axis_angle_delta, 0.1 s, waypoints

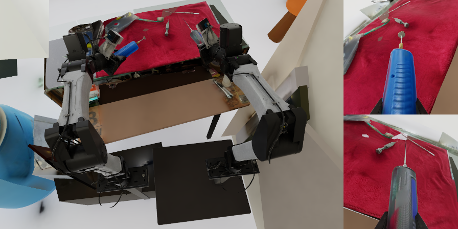R 425 -152 328, 86 28 -43, 40 -89 23, 31. L 412 176 327, 68 -55 -48, -71 -65 -27, 37. Camera -165 25 889, 46 -3 -88, -11 -99 -2

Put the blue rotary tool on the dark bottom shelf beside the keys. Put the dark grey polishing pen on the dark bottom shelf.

right position: -1.4 0.9 1.1; rotation: 0.11 -0.52 0.85 8.0; gripper: 0.0
left position: -1.4 -0.8 1.5; rotation: 0.14 -0.99 0.08 4.6; gripper: 0.0
